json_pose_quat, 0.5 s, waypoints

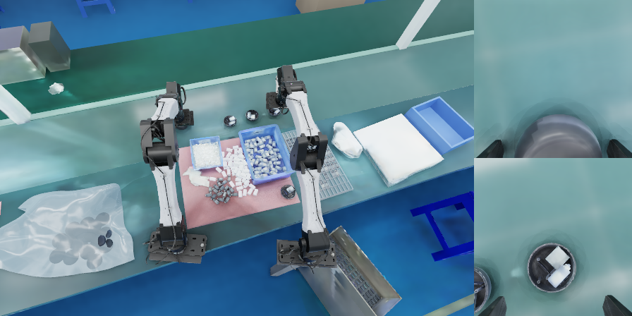R 608 -121 83, 49 4 -87, 9 -100 1, 78. L 519 309 10, 31 7 -95, 18 -98 -1, 82. Camera -151 32 940, 48 1 -88, 7 -100 2
{"right": {"position": [0.608, -0.121, 0.083], "rotation": [0.010, -0.966, -0.047, -0.253], "gripper": 0.078}, "left": {"position": [0.519, 0.309, 0.010], "rotation": [0.019, -0.983, -0.089, -0.160], "gripper": 0.082}}

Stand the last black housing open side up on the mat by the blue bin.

{"right": {"position": [0.609, -0.121, 0.087], "rotation": [0.009, -0.965, -0.047, -0.257]}, "left": {"rotation": [0.019, -0.983, -0.089, -0.161]}}
